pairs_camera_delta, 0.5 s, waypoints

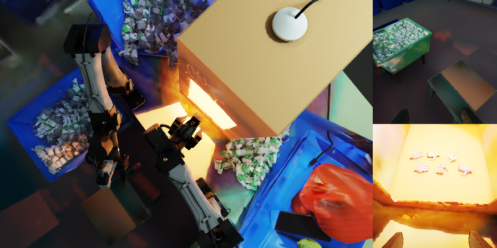R 28 0 807, 52 -56 65, 77 64 -6, 68. L -260 207 788, 3 93 37, -100 4 1, 55. Camera 974, 0 -7 -100

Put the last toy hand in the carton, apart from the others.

done
